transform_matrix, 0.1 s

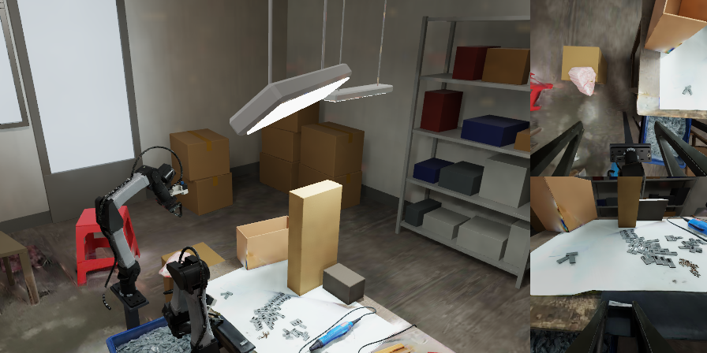R 177 -109 27, 95 -2 -31, -3 -100 -1, 34. L 276 354 296, 46 0 -89, -2 -100 -1, 93. Camera -526 -1172 1089, 62 70 -35, 75 -67 0
right matrix: 0.311 -0.025 0.950 0.177 -0.016 -1.000 -0.021 -0.109 0.950 -0.008 -0.311 0.027; gripper: 0.034
left matrix: 0.890 -0.018 0.455 0.276 -0.021 -1.000 0.001 0.354 0.455 -0.010 -0.890 0.296; gripper: 0.093

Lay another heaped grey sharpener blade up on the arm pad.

right matrix: 0.322 -0.026 0.946 0.178 -0.013 -1.000 -0.023 -0.110 0.947 -0.005 -0.322 0.027; gripper: 0.045
